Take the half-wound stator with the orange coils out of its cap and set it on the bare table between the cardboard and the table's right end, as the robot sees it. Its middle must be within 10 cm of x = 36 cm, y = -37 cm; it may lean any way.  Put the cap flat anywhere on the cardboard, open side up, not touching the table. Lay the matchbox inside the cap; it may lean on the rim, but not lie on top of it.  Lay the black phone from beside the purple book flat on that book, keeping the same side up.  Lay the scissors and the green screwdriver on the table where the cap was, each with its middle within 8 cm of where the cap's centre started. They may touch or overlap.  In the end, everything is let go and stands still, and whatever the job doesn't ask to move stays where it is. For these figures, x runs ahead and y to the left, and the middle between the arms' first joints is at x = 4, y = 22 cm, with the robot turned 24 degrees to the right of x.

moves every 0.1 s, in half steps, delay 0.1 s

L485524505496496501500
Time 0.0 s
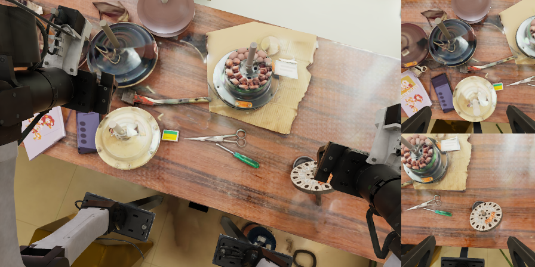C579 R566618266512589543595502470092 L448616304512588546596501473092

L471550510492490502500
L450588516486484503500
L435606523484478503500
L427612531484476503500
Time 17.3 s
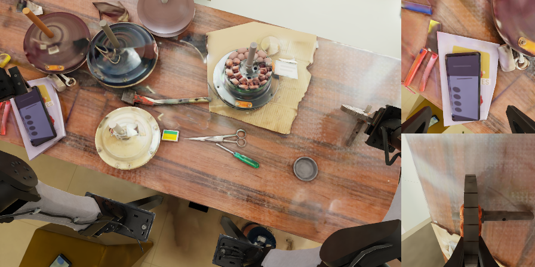C579 R614666296515586548470551419014 L377662312493598517591500541092

R518518529505498495490
R518518529505498495490
R518518529505498495490
R518518529505498495490
R516518527505498497490
R500500500500500500490
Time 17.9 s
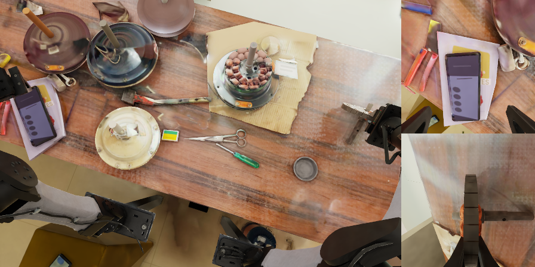C579 R615666298516585550471552420014 L377662312493598517591500541092

R500500500
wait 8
R500500500500500500530
R500500500500500500530
R500500500500500500524
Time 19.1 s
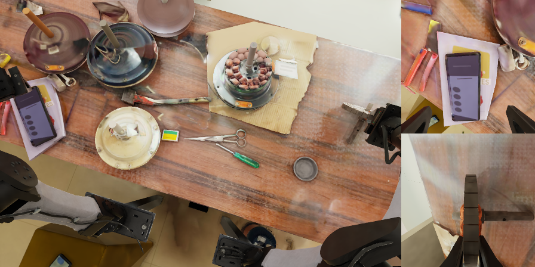C579 R615666298516585550471552420031 L377662312493598517591500541092

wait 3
R494472483
R489446467
R459438439491504504517
R430428414481506506517
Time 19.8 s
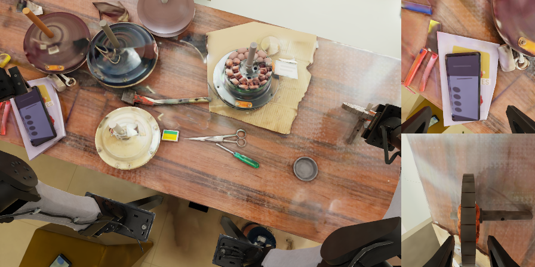C579 R614666297515586549471551419047 L377662312493598517591500541092

R395452393465510511537
R367496374449516518528
R345552366436518529518
R341580361429520535500
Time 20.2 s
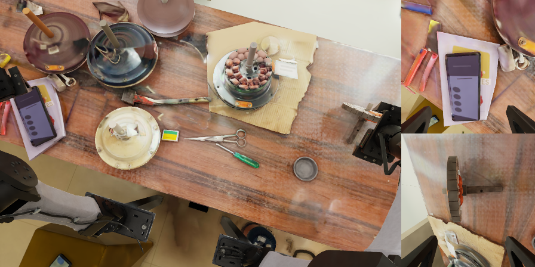C579 R602658287515591538467541415088 L377662312493598517591500541092

R358582361433522532500
R373572366438524527500
R409558394455518517500
R443552418469514510500
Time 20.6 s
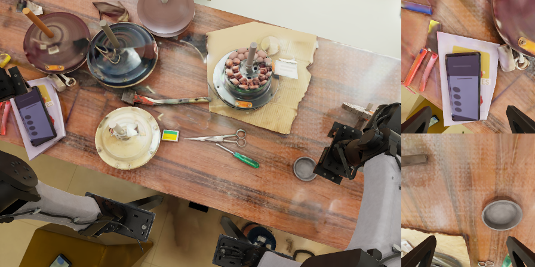C579 R581672273501600510457509410090 L377662312493598517591500541092

R470528441482510504500
R483510456488506500500
R490496471494504499500
R491494473494502499500
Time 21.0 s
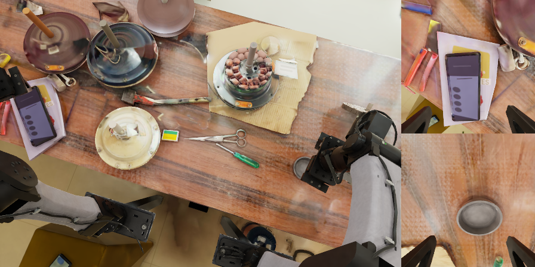C579 R577678267498600501453500412090 L377662312493598517591500541092

R488494472494502499500
R488494472494502499500
R489494474
R490496480
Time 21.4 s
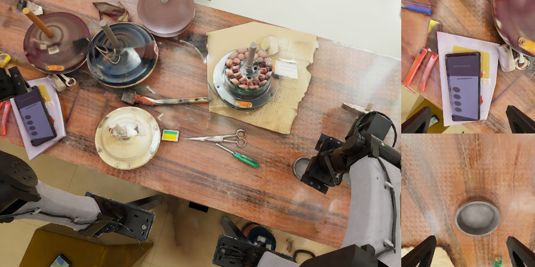C579 R577677266499600501452501412090 L377662312493598517591500541092

R491498484
R491502485495500503500
R494502489
R495500495
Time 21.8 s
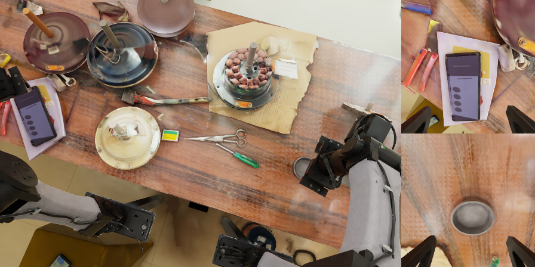C579 R576677265500600500452500412090 L377662312493598517591500541092

hold
hold
hold
hold
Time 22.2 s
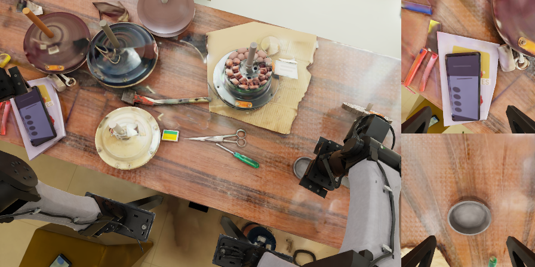C579 R576677264499600499452498412090 L377662312493598517591500541092

R503514504
R503528505
R504540507
R509548516
R512550520
R512552520
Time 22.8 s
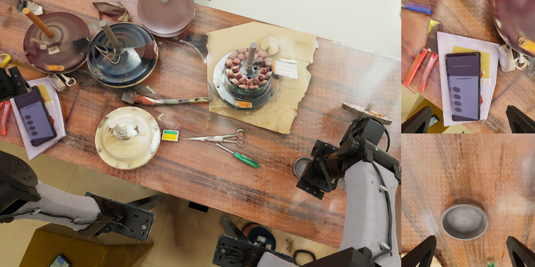C579 R575680263498600498452497412090 L377662312493598517591500541092

R512550518
R512546518
R511542516
R509538515
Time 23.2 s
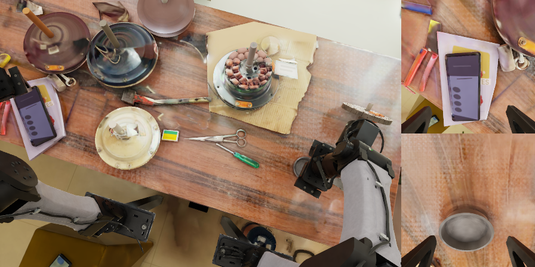C579 R575685263499600498452498412090 L377662312493598517591500541092

R506532511
R506526509
R506524509
R506522509
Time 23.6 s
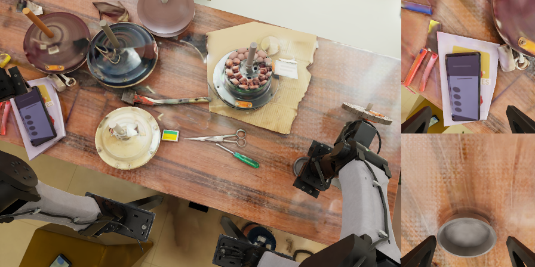C579 R575686263499600499452498412090 L377662312493598517591500541092

R506520511
R506520509
R506520509
R505518507
